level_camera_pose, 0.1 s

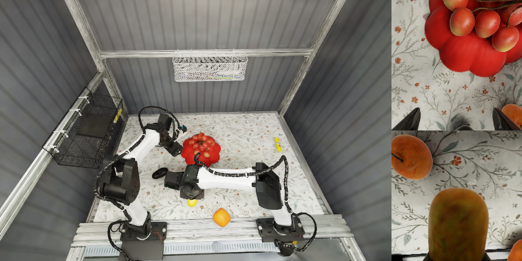R -22 773 266, 1 99 17, 100 -1 -3, 36. L -119 730 496, 26 92 28, 69 2 -72, 77. Camera 860, -1 76 65, 100 1 0
R494693316501599517600499497036 L470683374526592528569502428077

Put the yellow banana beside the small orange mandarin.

R494690316499598517600502497031 L470683374526592528569502428078
